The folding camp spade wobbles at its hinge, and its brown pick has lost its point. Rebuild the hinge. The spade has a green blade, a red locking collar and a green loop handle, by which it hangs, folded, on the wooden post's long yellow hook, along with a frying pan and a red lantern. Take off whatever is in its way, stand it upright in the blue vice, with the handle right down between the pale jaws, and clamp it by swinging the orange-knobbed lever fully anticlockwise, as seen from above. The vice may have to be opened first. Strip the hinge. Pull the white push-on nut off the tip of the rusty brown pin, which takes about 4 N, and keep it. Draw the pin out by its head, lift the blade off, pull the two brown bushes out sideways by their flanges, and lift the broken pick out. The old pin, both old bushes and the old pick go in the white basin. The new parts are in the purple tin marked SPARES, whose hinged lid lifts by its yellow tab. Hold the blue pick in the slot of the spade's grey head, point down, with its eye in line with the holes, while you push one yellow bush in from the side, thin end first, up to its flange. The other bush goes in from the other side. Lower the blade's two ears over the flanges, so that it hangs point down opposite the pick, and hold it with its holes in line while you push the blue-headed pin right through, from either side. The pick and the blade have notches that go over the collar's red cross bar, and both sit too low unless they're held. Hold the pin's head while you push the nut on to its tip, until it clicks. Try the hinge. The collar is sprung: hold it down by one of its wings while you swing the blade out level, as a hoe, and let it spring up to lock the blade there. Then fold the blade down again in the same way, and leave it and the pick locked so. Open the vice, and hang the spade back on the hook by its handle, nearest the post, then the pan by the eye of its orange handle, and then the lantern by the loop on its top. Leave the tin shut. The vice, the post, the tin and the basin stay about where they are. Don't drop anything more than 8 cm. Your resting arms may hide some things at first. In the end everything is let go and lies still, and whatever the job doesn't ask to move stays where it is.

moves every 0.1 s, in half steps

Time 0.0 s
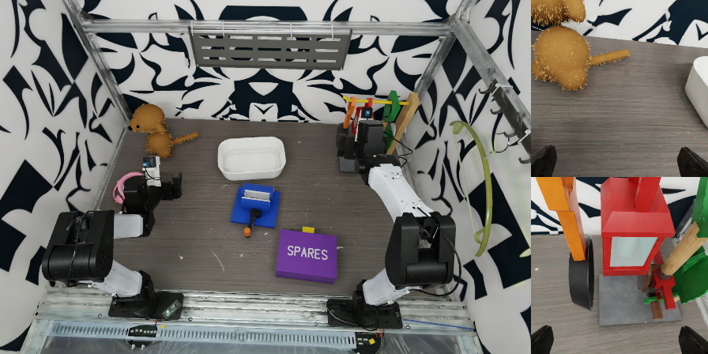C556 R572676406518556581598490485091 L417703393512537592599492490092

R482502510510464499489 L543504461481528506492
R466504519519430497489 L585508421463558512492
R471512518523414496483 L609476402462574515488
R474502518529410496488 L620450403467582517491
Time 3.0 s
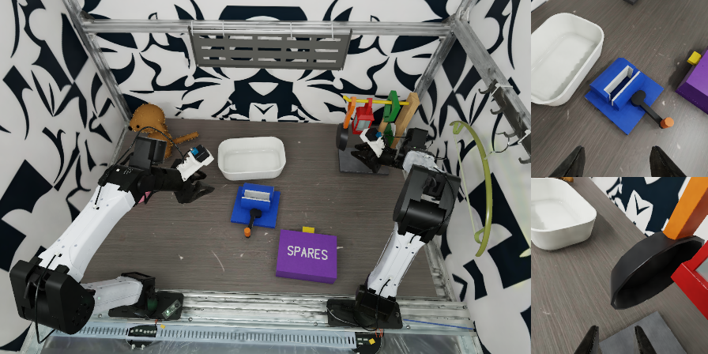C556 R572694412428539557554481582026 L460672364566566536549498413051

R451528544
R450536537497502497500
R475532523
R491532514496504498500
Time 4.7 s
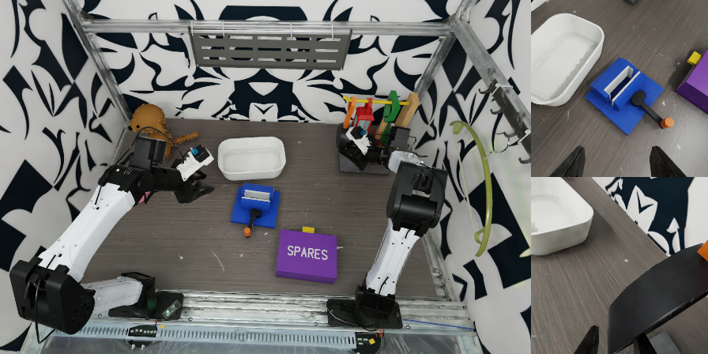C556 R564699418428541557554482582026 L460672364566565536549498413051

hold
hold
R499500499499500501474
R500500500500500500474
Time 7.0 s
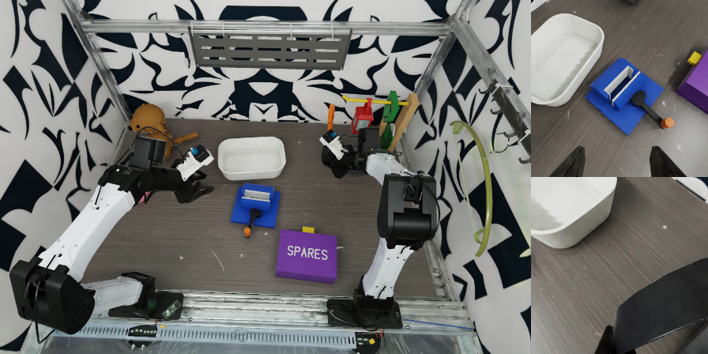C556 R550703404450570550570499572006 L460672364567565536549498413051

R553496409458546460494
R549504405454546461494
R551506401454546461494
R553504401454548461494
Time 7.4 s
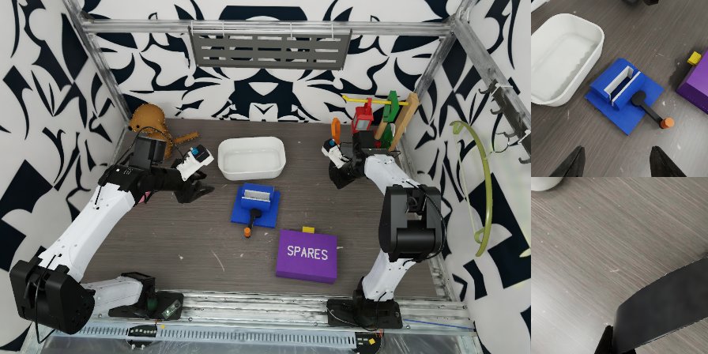C556 R555707390474589536583502556006 L460672364567565536549498413051

R553500401455548459494
R554498398455548459494
R555496397454550458494
R554492398454550458494
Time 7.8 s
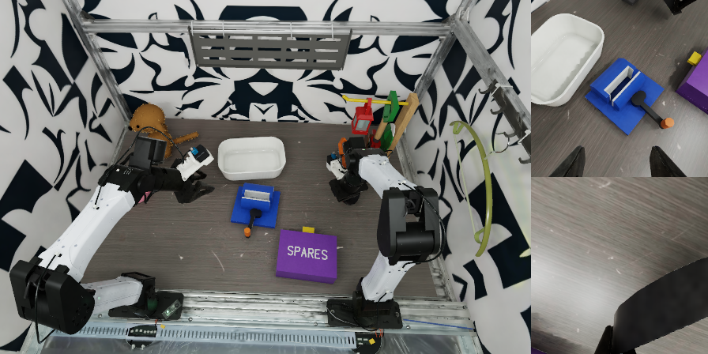C556 R561712373496599512593499536006 L460672364566565536549498413051

R552490402456550457494
R549494411457548458494
R547500415455548459494
R545504419457546464494
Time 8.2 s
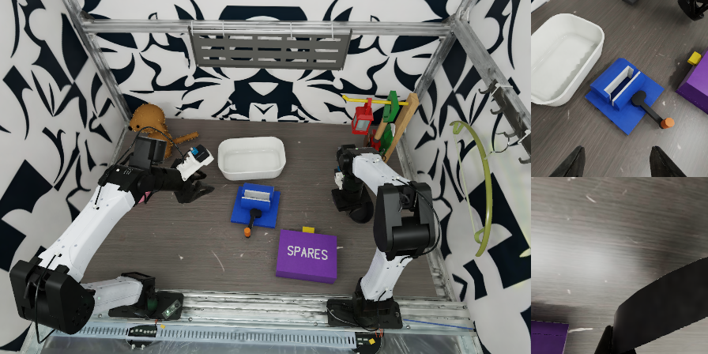C556 R566714360513598487598489514006 L460672364566565536549498413051

R544500420458546465494
R542500424459544464494
R544504426458542465494
R540514434463536468494
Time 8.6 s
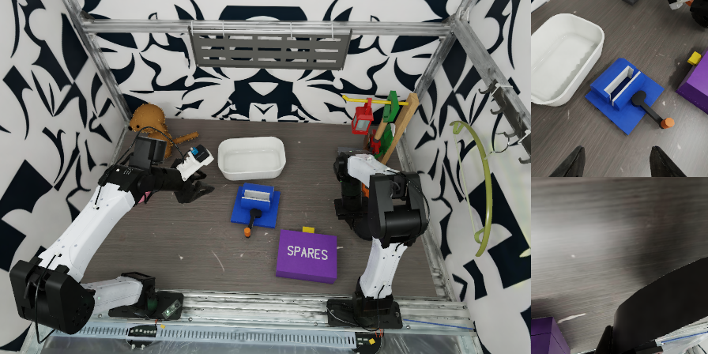C556 R568718351519592465598479499006 L460672364566565536549498413051

R537522442467530473494
R531530456478518479494
R525538464484508485494
R520522477489502488494
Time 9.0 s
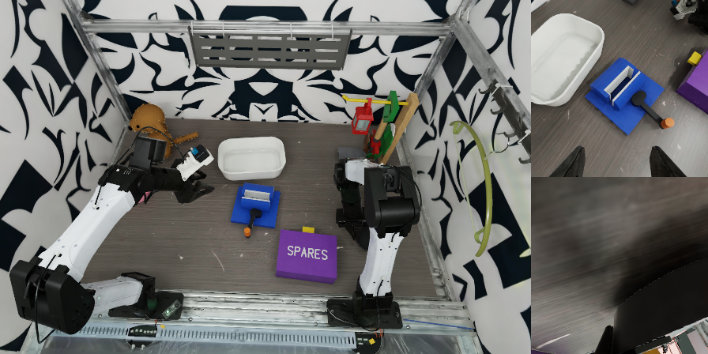C556 R572725344523584451594469490006 L460672364566565536549498413051

R516510491496500493494
R511506498
R508506500
R508506500
R508506500
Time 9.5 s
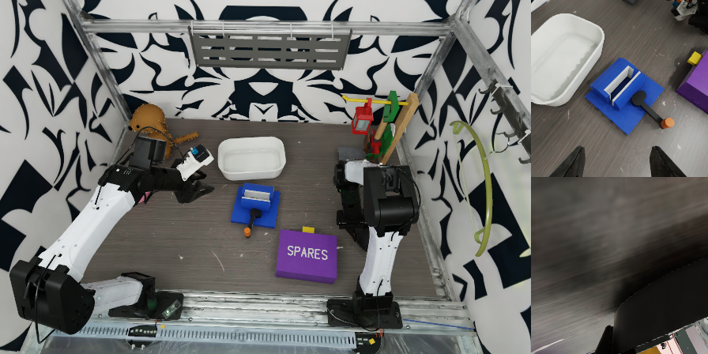C556 R572725343524583450594467490006 L460672364566565536549498413051

R508506500
R506506500
R504504502
R503504503
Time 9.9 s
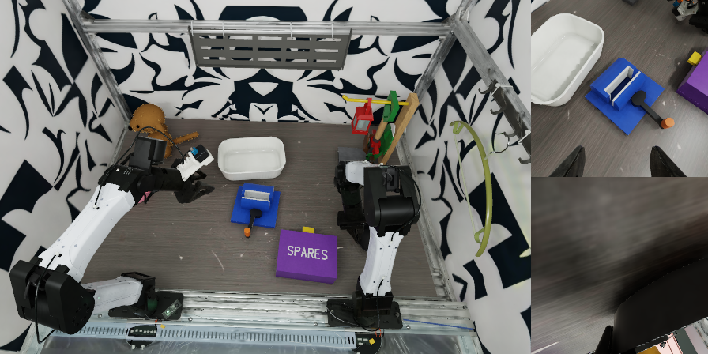C556 R573726343525582449593466490006 L460672364566565536549498413051

R501504504
R500504503
R500504503
R500502503
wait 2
R499502501500500500520
R500502503500500500520
R500498500499500501516
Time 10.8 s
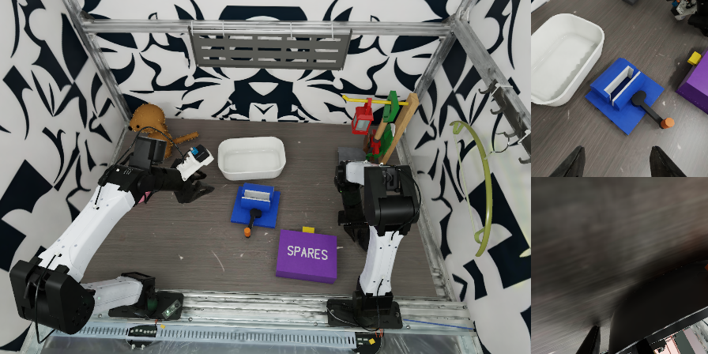C556 R574727344527583451593465491024 L460672364566565536549498413051

R493496495
R493496495
R493496495
R484464512500500503500
R474432528
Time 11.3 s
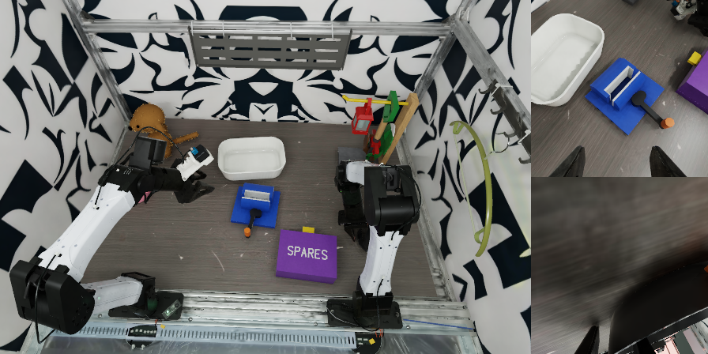C556 R574727344526583451593465491025 L460672364566565536549498413051

R480410561522494504500
R489394574540490502500
R496386568551488503500
R500374578564486502500
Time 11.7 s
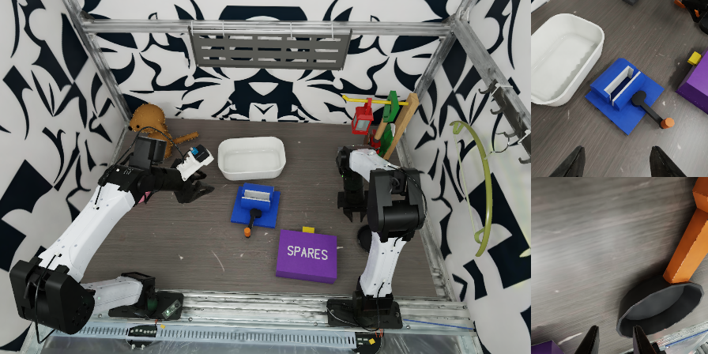C556 R572716359524593473595472486025 L460672364566565536549498413051

R502372589572484502500
R505374592574482501500
R506376594574484501500
R506374597575484503500
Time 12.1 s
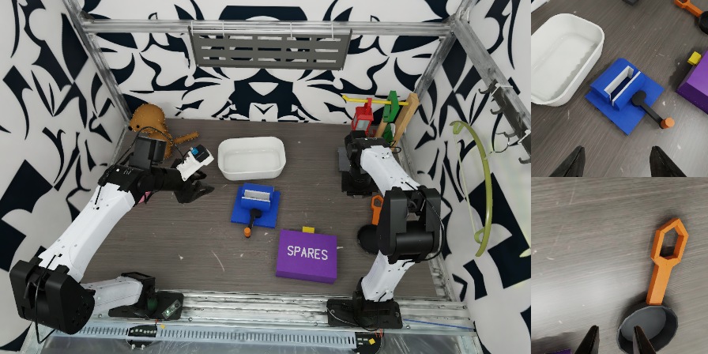C556 R573702373522597510597480485025 L460672364566565536549498413051

R505368598578486503505
R502362601581484503505
R498358599583484503500
R498360596583484506500
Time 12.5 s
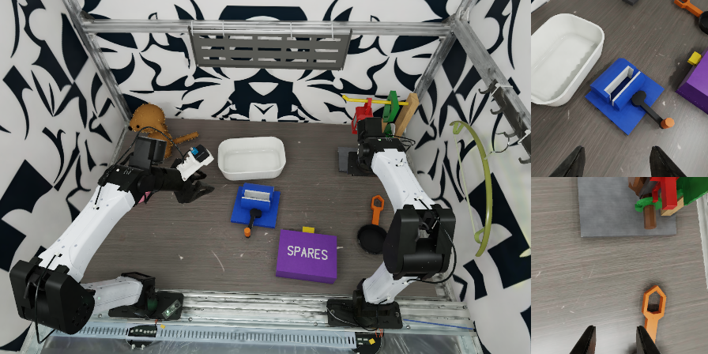C556 R575686389520586546598486485030 L460672364566565536549498413051

R497360592583482506500
R495356593586482506500
R492348590589482506500
R490338590592480506500
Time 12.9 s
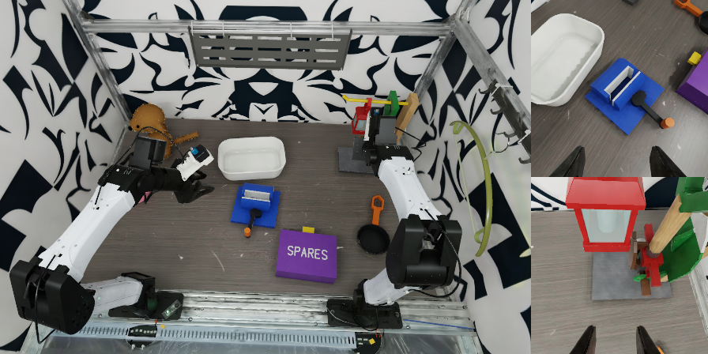C556 R577674402515565575599493487030 L460672364566565536549498413051

R493354579580484506500
R499372568572486505500
R495402542551490503500
R490430522532492503500
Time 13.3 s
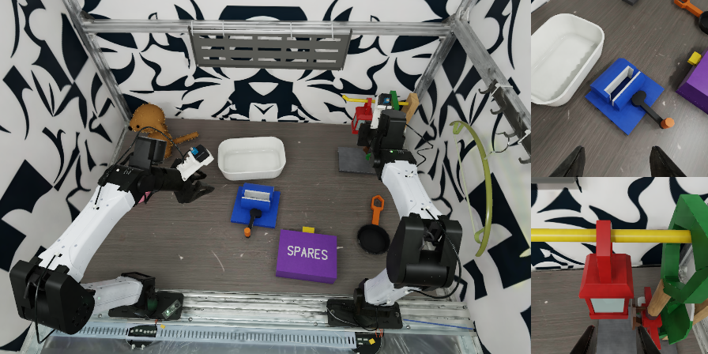C556 R578662412511541590599498489030 L460672364566565536549498413051

R485450511520492501500
R486462502513494502500
R487468501510494502500
R487474498508496503500
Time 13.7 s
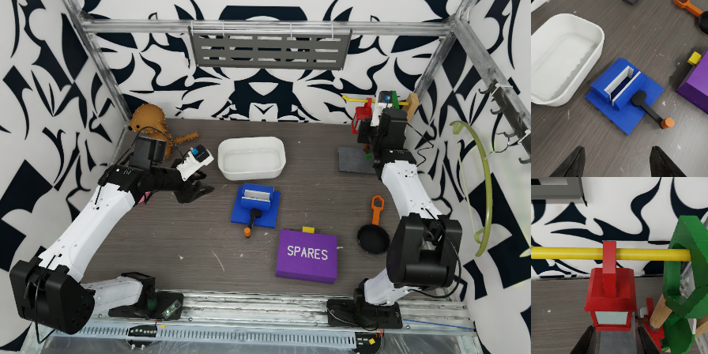C556 R578660413509537592600498491030 L460672364566565536549498413051

R489476497507496502500
R492478497504498502500
R493480495
R496482496
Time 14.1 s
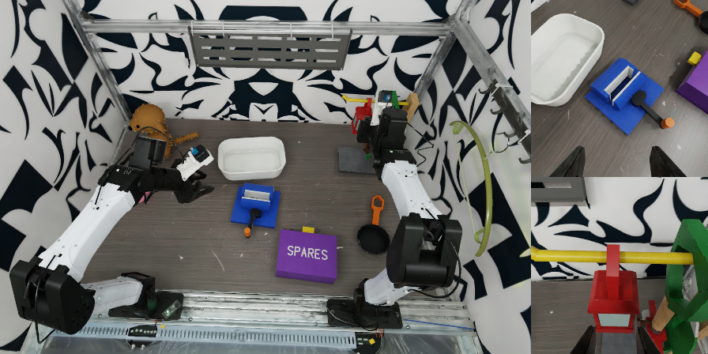C556 R577659413508537593600499492030 L460672364566565536549498413051

R497482494
R499484496
R500488497
R500494500
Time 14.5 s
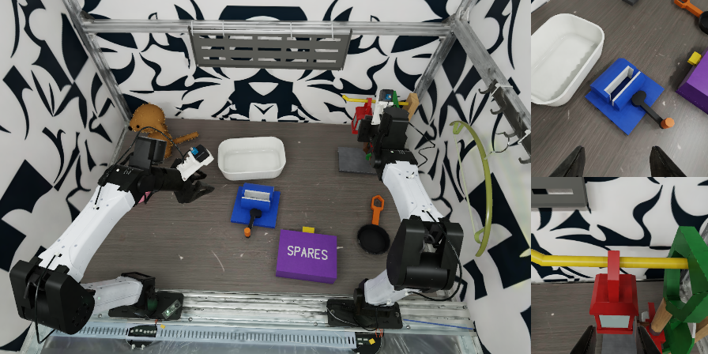C556 R577657413508535593600499492030 L460672364566565536549498413051

hold
hold
hold
hold
